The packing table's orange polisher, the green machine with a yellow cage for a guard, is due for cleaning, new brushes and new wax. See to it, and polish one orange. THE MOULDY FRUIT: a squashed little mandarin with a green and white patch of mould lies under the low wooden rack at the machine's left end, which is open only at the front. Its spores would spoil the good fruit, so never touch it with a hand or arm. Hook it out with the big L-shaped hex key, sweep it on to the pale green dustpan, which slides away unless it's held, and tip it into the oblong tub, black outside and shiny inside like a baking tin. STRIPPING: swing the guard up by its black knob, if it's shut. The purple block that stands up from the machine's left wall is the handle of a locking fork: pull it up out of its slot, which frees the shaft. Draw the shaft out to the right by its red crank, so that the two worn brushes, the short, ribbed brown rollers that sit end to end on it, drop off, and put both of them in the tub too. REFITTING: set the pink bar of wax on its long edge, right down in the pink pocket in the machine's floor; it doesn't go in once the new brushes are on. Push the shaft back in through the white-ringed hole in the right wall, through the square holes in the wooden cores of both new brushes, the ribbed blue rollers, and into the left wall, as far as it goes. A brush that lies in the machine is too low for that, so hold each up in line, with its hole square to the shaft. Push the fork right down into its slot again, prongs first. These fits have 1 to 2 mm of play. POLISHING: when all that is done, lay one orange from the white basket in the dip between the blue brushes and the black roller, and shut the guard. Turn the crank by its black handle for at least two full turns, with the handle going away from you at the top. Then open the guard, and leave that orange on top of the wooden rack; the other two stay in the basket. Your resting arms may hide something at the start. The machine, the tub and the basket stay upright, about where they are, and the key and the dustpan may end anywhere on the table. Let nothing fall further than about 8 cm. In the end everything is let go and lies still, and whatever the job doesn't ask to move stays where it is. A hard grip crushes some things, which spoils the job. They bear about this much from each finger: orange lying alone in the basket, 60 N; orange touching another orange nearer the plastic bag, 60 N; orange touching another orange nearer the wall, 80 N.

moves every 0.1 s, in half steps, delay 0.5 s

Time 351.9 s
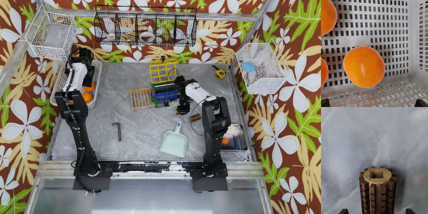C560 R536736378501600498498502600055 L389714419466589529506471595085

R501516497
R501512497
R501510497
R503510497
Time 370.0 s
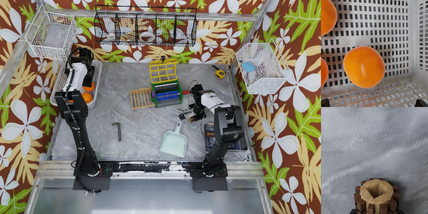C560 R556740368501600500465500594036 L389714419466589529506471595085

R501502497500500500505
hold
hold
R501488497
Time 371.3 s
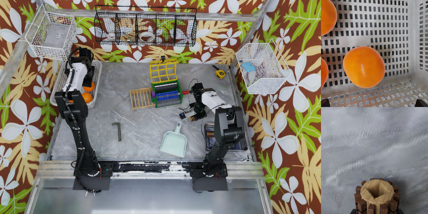C560 R556733369501600500465500594036 L389714419466589529506471595085

R541438427498522501500
R543458415496522500500
R543476411494522500500
R544486408494522500500
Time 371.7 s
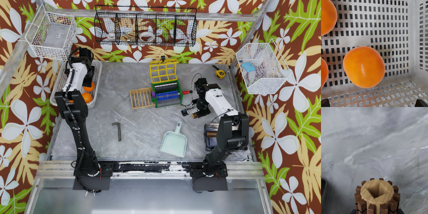C560 R558720364501600501468500595036 L389714419466589529506471595085

R545488410496522502500
R543488411498520501500
R539490417498518501500
R537492417498516501500 L495516504497500499500
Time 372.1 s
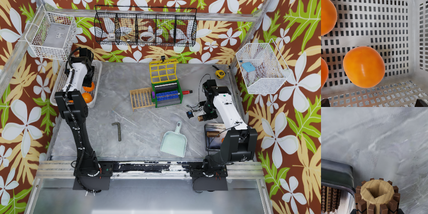C560 R564714353501600501478499598036 L389714419466589529506471595085

R539496417498514501500 L490530506493498499500
R528512432496508502500 L481558512488496496500
R517524452496502502500 L476570516485494495500
R504524474 L480556510488496496500
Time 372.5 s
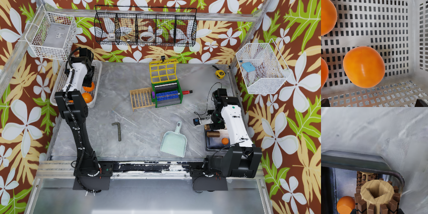C560 R572713340501600501492499600036 L389714419466589529506471595085

R503530492 L486548504488496496500
R503530503 L492536501492496497500
R502530506506498500500 L493528505495498498500
R504524509506498500500 L494528502494498496500
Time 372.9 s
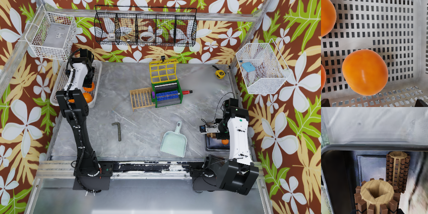C560 R578715329501600499502500600036 L386721421466591524505476597085

R505518511508498499500 L494526502495498498500
R505516511508498499500 L497520503
R504514509506498500500 L498518501497498497500
R504512509506498500500 L498516501
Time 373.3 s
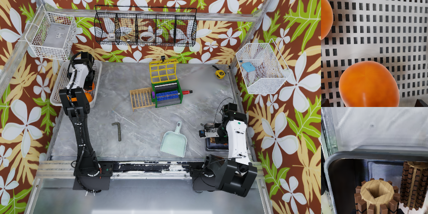C560 R577722326500600496500504600036 L384729422466592519503481598085

R504510509 L499518503
R503512507 L499518503497496497500
R502508506 L499518503
R502502506 L498514501
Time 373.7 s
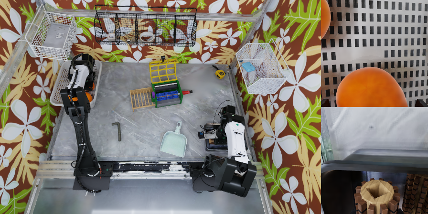C560 R578726326501600497500503600036 L384733422467593516502483599085

R502498506 L498508496
R502496506
R502496504
R501496502
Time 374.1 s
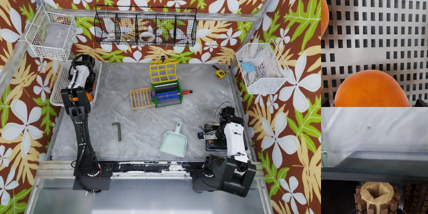C560 R578728327501600498500502600036 L383736423467593515502484599085

R501496502
R501496502
R501496502
R501496502
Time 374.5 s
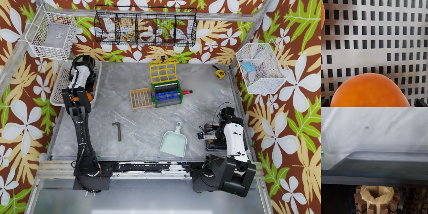C560 R578729327501600499500501600036 L383736423467593515502485599085

R501496502
R501496502
R499496503
R499496503
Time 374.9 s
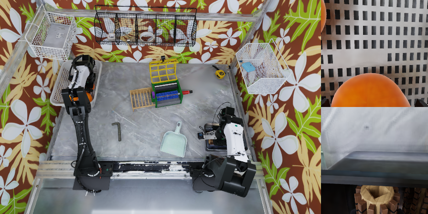C560 R578729327501600499500501600036 L383736422467593514501485599085

R499496503
R499496503
R499496503
R499496503
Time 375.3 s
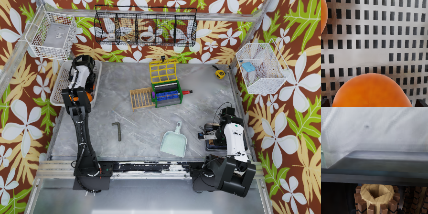C560 R578729327501600499499501600036 L383737422468594514501486599085

R501496502
R501496502
R501496502
R501496502
R501496502
R501496502
R501496502
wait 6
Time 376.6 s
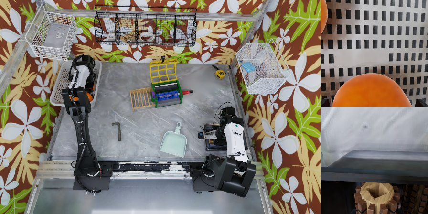C560 R578728328501600500499500600036 L383737422468594514501485599085

R500500500500500500514
R500500500500500500513
R500500500500500500508 L500500500500500500495
L500500500500500500495
L500500500500500500491
L500500500500500500491
L500500500500500500491
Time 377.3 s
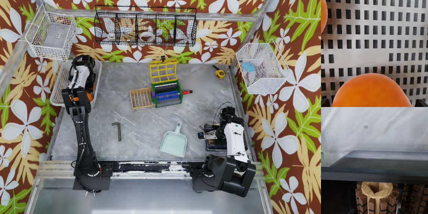C560 R578728328501600499499501600048 L383737422468594514501485599085

L500500500500500500491
L500500500500500500491
L500500500500500500491
L502500499500500500491
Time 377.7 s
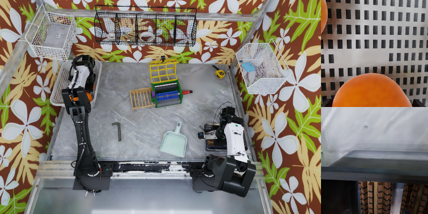C560 R578728328501600499499501600048 L383737422468594514501485599074

L502500499500500500491
L500500500500500500491
L500500500500500500495
L500500500500500500495
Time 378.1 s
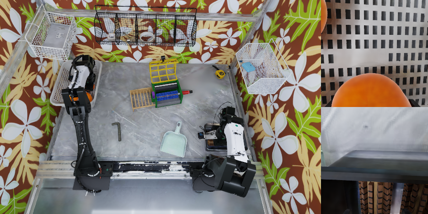C560 R578728328501600499499501600048 L383737422468594514501485599067

L500500500500500500495
L502500499500500500506
hold
hold
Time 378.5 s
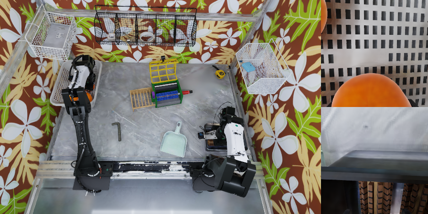C560 R578728328501600499499501600048 L383737422468594514501485599065

R499484498 L501484497501506502500
R499468498 L502470495501510502500
R500430500 L506442484502518504500
R499402498 L512414476504526505500
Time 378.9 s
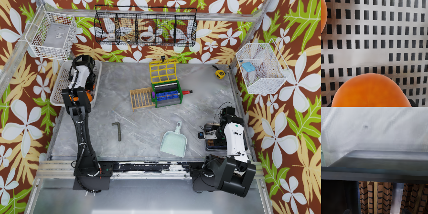C560 R578728328501600499499501600048 L383737422468594514501485599065

R493400503500506504500 L523384462507536506500
R486412504500512511500 L531358461512544508500
R479446513501520519500 L541354468516548508500
R474468526504528524500 L546366475517550510500
R477486527506528524500 L546400485514544507500
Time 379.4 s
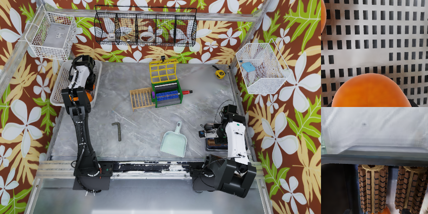C560 R579719330502600502499498600048 L384736420468594513506488599065

R476486540510532524500 L557420485512546508500
R474482552517536525500 L561426481512548508500
R478484552517530521500 L553432482511540506500
R479480563521534524500 L560420488516544506500
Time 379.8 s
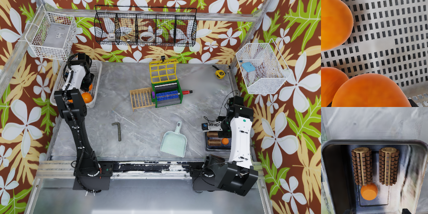C560 R577706333497600507504493600048 L387719412469593521524486596065

R476478573522538528500 L564418488518548508500
R474472584526542532500 L576432484517554510500
R470470590529544533500 L581438486520558511500
R471466592532546535500 L580444495522560510500
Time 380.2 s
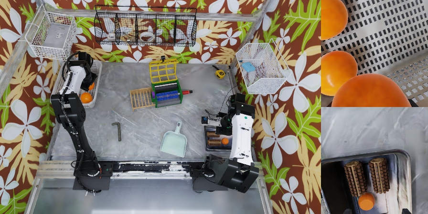C560 R573704338486598513520490597048 L395712408473593527545487588065

R470464595532546536500 L577448498524560510500
R469462597532546536500 L581448503524558510500
R468462595532546536500 L587448505525558509500
R468466591531544537500 L596450508527554508500
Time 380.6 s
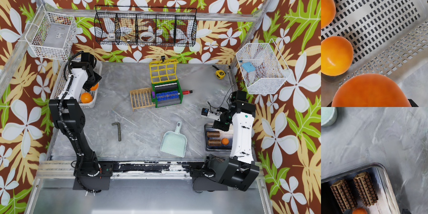C560 R571702346478595524537485592048 L404707404478592533562487577065

R473468587530542535500 L601452508527550508500
R481470573527534528500 L582454509526538504500
R482468570526532526500 L582452514526534504500
R482466570526532526500 L582454516528530504500
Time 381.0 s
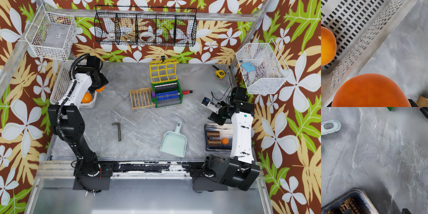C560 R566698357472587541557481580048 L415705401485590541581488557065

R481466569526532526500 L588454513528530504500
R483466570528532525500 L596456512528528504500
R488466570527532523500 L592454514528526504500
R491464571529534523500 L592456518528524504500
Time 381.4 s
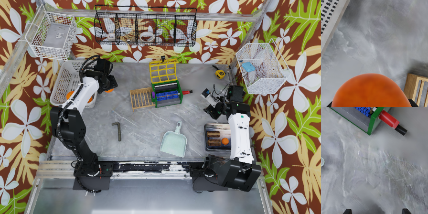C560 R563695365469579554572482567048 L429705400492588547592489538065

R497466560525528518500 L566460518525518503500
R499466559525528518500 L568462522525518503500
R497464562525530518500 L575464525523518503500
R492466564526532520500 L591466525523522503500
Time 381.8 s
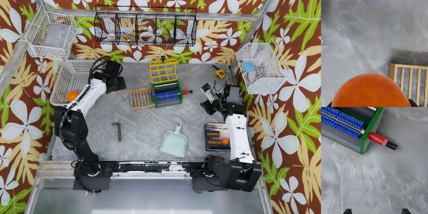C560 R559693372468571563581487557048 L443704400498586551597489523065

R497470555522526517500 L578464526524518501500
R501472554521528515500 L577460524526518500500
R501470554521528515500 L580456525526518500500
R495472556522528517500 L594456528527520502500
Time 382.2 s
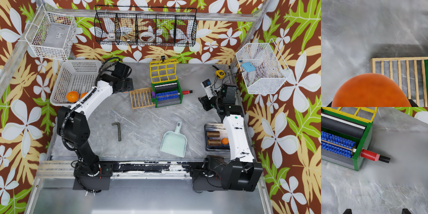C560 R557690378470563571588490546048 L453704400501584554599490513065

R500474548521522515500 L581456527525518498500
R503476544521522513500 L582456525525518498500
R504472542520520511500 L582456525525518498500
R500472541520520511500 L595454526526522500500
